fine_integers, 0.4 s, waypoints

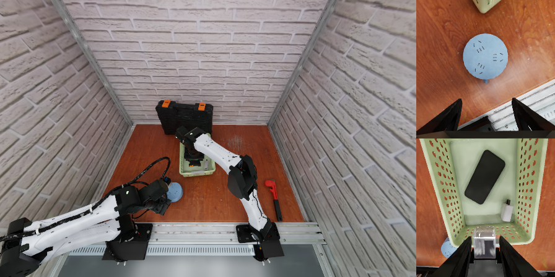R 338 9 140, 20 3 -98, 3 -100 -3, 43. L 125 164 84, 25 -14 -96, -47 -88 0, 80. Camera -48 -61 800, 63 0 -78, 0 -100 1
33837,876,14043,-30952,-351,-3111,4328,12503,16441,8423,29465,-7400,4288,8043

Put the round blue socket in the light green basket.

35247,1849,12258,-31314,-274,-2967,0,12503,16441,8423,29465,-7401,4288,7968
